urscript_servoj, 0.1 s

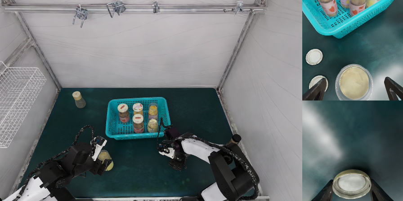R joints 28 86 41 -43 1 -32, 196 -197 18, 2 -1 -100, 86 -51 2, 55. L joints -41 39 29 -37 -6 -5, 187 162 137, 58 -37 -73, -54 -84 0, 88. Camera -127 -50 895, 65 -2 -76, -1 -100 1
servoj([0.4826, 1.5073, 0.7071, -0.7560, 0.0108, -0.5523]) # right
rq_move(105) # right
servoj([-0.7090, 0.6795, 0.5056, -0.6481, -0.0988, -0.0944]) # left
rq_move(14) # left

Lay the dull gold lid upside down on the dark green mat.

servoj([0.4807, 1.5130, 0.7018, -0.7616, 0.0030, -0.5539]) # right
rq_move(138) # right
